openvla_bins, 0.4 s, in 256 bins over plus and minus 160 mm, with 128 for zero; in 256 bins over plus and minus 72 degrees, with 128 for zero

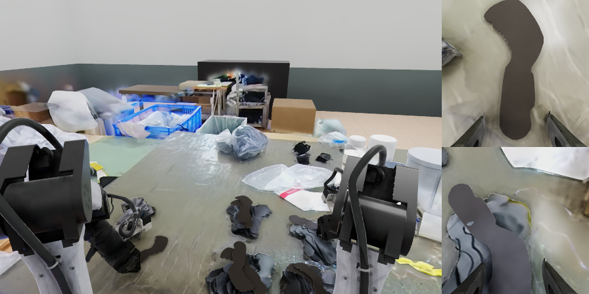R 323 255 775, -9 49 87, 99 -5 13, 59. L -248 307 695, 24 74 63, 78 24 -58, 67. Camera 560, 0 -93 -37

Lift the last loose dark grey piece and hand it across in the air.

128 128 128 128 128 128 166 128 128 128 128 128 128 74
